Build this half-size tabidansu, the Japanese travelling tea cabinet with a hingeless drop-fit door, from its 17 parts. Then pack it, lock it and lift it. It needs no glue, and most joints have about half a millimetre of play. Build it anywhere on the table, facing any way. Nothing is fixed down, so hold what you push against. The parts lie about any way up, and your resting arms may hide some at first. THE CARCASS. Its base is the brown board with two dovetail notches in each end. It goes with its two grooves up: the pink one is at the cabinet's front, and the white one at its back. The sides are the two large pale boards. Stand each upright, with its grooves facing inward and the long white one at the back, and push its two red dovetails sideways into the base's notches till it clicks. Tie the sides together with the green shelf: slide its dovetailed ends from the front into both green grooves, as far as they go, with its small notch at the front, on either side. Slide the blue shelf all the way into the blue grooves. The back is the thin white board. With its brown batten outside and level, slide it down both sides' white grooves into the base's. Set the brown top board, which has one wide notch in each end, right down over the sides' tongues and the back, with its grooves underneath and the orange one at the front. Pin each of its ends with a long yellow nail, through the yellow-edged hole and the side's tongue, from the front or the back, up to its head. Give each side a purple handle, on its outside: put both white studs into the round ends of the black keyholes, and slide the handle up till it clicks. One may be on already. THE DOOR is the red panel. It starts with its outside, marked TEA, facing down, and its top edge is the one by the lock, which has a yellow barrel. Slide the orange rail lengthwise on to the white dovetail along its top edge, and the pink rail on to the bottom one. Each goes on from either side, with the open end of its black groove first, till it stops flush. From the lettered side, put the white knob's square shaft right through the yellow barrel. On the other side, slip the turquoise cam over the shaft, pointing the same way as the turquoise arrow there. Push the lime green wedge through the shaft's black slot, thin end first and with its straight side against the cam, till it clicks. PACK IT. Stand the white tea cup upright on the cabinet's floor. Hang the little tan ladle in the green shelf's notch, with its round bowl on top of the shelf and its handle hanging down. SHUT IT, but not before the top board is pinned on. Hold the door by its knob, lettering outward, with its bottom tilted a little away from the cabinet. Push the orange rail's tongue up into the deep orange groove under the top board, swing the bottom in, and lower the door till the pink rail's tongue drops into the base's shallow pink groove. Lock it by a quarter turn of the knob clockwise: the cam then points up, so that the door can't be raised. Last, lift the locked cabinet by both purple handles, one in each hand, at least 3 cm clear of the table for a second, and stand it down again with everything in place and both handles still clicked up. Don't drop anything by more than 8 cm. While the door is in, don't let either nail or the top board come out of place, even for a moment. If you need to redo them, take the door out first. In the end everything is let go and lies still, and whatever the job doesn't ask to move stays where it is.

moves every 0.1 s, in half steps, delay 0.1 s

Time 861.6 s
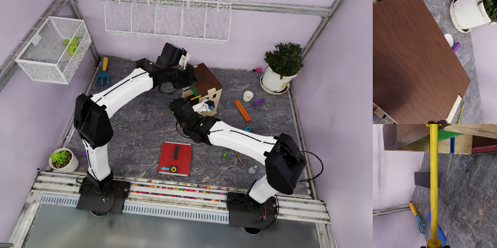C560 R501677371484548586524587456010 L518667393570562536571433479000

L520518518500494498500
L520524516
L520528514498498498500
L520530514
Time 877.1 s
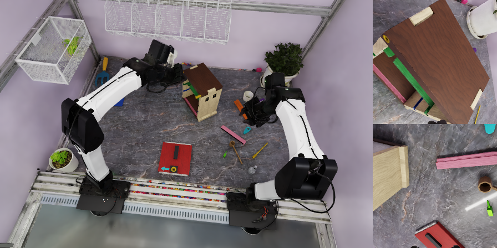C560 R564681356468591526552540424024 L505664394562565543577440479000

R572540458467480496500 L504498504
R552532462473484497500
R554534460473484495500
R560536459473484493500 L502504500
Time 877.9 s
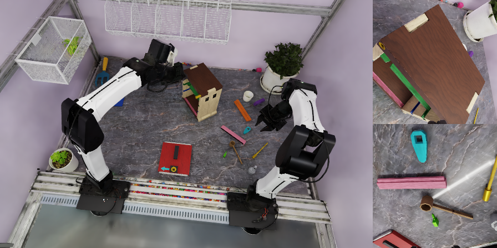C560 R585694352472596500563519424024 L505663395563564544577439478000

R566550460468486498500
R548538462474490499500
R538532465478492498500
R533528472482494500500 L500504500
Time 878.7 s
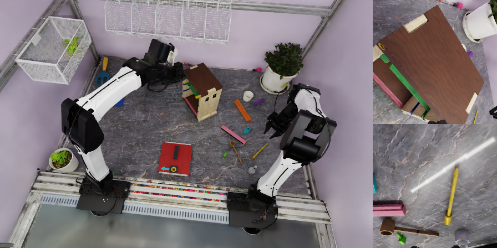C560 R598706349474595482568505427024 L505663395563564544577439478000

R514512480490502501500 L500504500
R510514479488502503500
R510516479486504504500
R509520477487504506500
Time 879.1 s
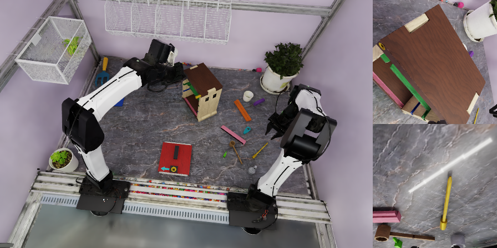C560 R600708349475595481569504427024 L505664395563564544577440478000

R509520477486504504500
R509516477488504503500
R505510477488502503500
R502506478488502503500
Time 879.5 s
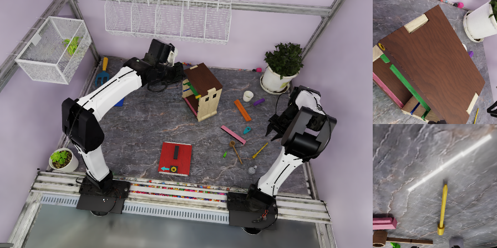C560 R601711349474594479568502427024 L505663395563564544577440478000

R502504478490502503500
R502502478490502503500
R502502478490502503500
R500502480490502503500
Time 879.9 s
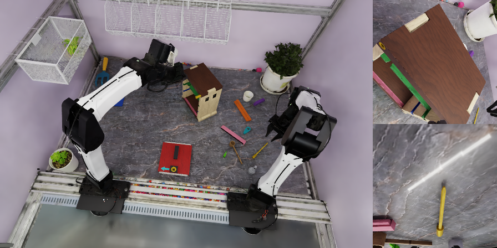C560 R602711348474594478568502426024 L505664395563564544577440478000

R496500480490502503500
R494498485492500503500
R495498489
R495500492
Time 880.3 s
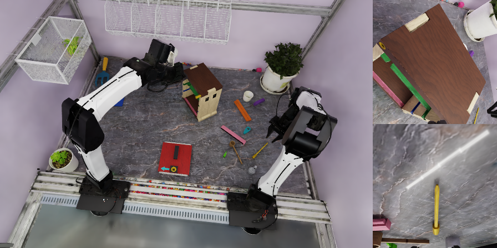C560 R602711347473593476567500426024 L505664395563564544577440478000

R497500494
hold
hold
hold
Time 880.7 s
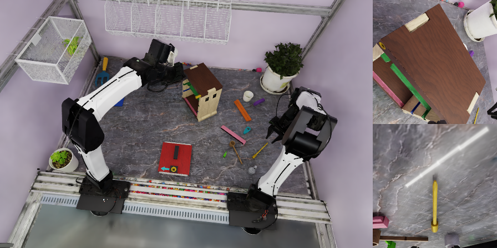C560 R601711346472593475567500426024 L505664395563564544577440478000

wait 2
R496516498
R489530495
R487542495
R490546503506500499500
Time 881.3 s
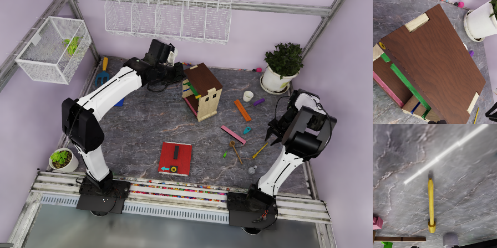C560 R600714343471591471567498426024 L505664395563564544577440478000

R495542511510502497500
R496538515512502497500
R496534515512502497500
R498524518510500497500
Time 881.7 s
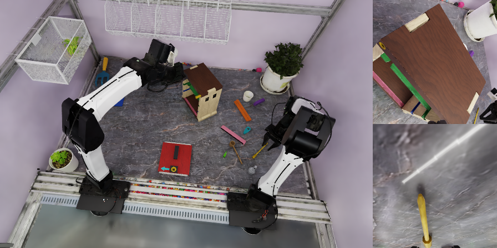C560 R599720340471591471567498426024 L505664395563564544577440478000

R496518521510500497500
R496518521510502497500
R494520515508502497500
R491522513508500499500
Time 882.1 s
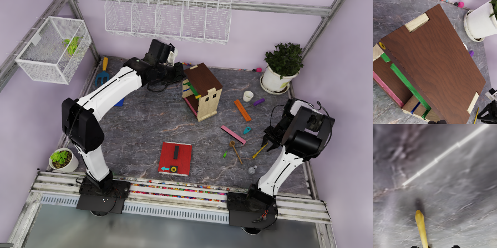C560 R599723340471592472567498426024 L505664395563564544577440478000

R492520515508500499500
R492516517508500499500
R492512519508500499500
R492508519506500499500
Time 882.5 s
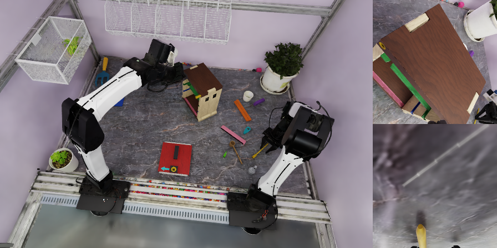C560 R598725339472592472567498426024 L505664395563564544577440478000

R492506517506500499500
R494504517
R494504517506502499500
R496504515
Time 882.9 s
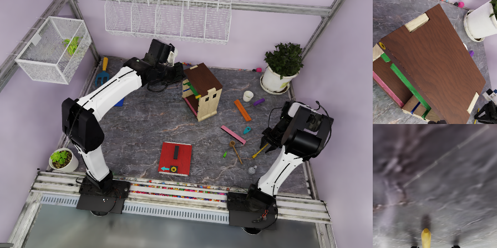C560 R598726340472592473567499426024 L505664395563564544577440478000

R497502510
R499502506
hold
hold
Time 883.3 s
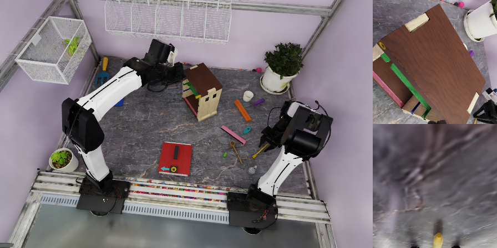C560 R597726342472593475567500425024 L505664395563564544577440478000

R500500500500498500476
R500500500500498500476
R500500500500498500492
hold
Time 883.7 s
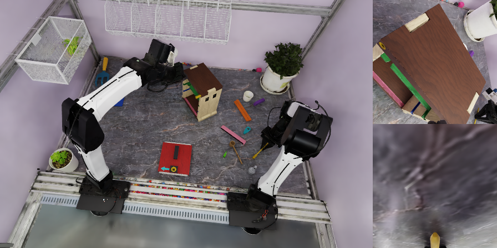C560 R597726342472593475567500425004 L505664395563564544577440478000

hold
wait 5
R488478499500504504497 L499502494509504507529
R476456499501508510497 L501504488517508512529
R453446511510516517497 L500506480528514519519
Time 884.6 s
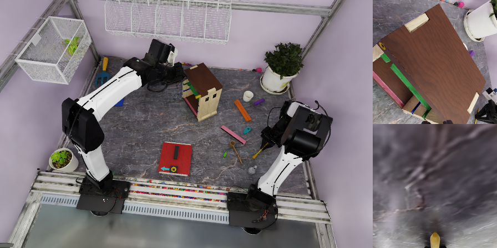C560 R597726342471592475567500426004 L505664395562564544577441477019

R436438523521524522497 L499508472537520524500
R423430529529530523497 L502496462543524525500
R414430524529532525497 L503480459547526523500
R430442522525528521497 L503474470542520515500
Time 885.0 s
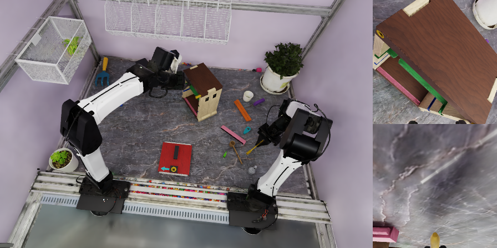C560 R588720344461591484560512421004 L505669391558567546581454464028

R432444524525528521497 L504476467538520514500
R428444522525528523497 L504484465536520516500
R432444518523526522497 L506488465532518515500
R428438520525528523497 L505488459534520514500
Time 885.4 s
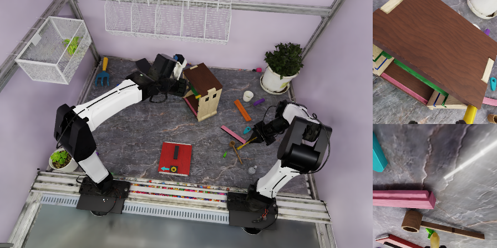C560 R577713345451587497549525417004 L507669385558565549580468449028

R426436524527530525497 L505486459534522514500
R434442522525526523497 L504486463532520513500
R432436524527528523497 L506484463534520512500
R430436526527528525497 L505488459534520514500
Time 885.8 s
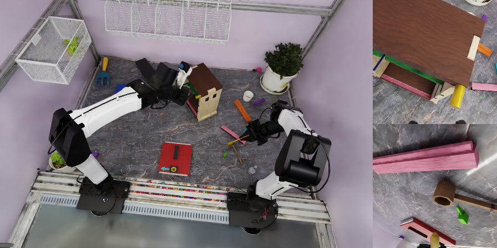C560 R566706346443582511538537415004 L508670379558564551576482437028

R434440522525526523497 L504490461532518515500
R432434524527528525497 L504488461532520515500
R430432526527528525497 L504488461534520514500
R438438523525526523497 L502490464530518513500
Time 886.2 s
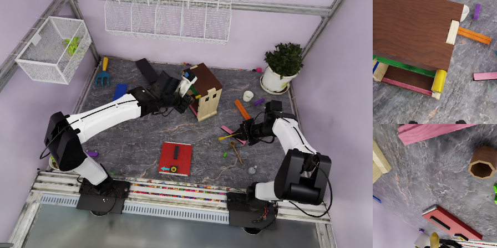C560 R555700347438575524525548416004 L510671373558563552569496428028

R440438521527524521497 L505492457534520514500
R442444519528526519497 L505492453536522516500
R438448507526518517497 L506496445540526520500
R444450504526514517497 L506494443540528520500
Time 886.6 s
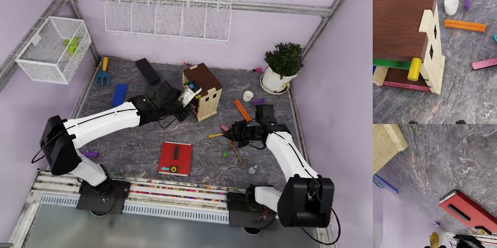C560 R544695345434567534515556418004 L511673366558562553559513421028

R470458516521514512497 L506494445542528519500
R488468521517512508497 L506494447543526521500
R503472524515512504497 L506496447543526521500
R504474522514508502497 L504496447543526521500
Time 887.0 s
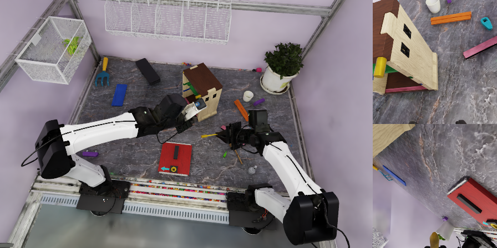C560 R538692344432563539510560420004 L513675356559560554543533416028

R504476518514506502497 L502498447542526519500
R504476516514504502497 L502496449542526519500
R504480514512504503497 L500492468532518513500
R503486510508502501497 L499492472525514509500
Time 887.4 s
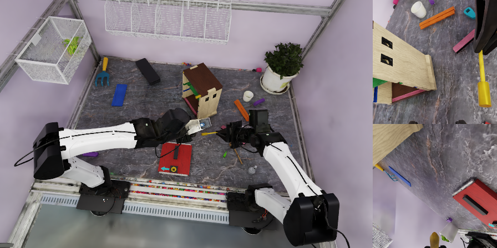C560 R538691345433561542507562422004 L515677346560558555524552418028

R503494506 L497494474521512506500
L498500468517512506500
L497498472513510505500
L496496478510508501500
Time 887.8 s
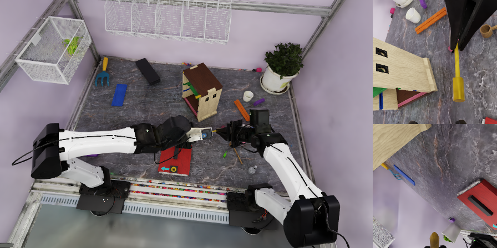C560 R538689346433559544507564424004 L516678342561557555514561422028

L494498483508506499500
L494500481506506499500
L498498478506506499500
L498498478506506497500
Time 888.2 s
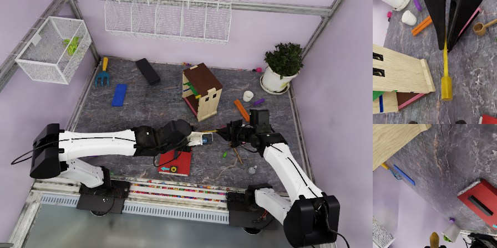C560 R538689346433559544507564424004 L516679339561558554509563423028

L496500480504506500500
L495498489
L493492493
L493492495
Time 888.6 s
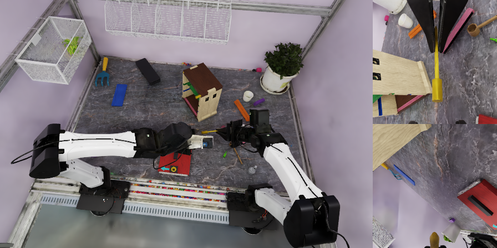C560 R538689346433559544507564424004 L517680337562558553506564423028

L493494495
L493494495
L493494495
L496496496
hold
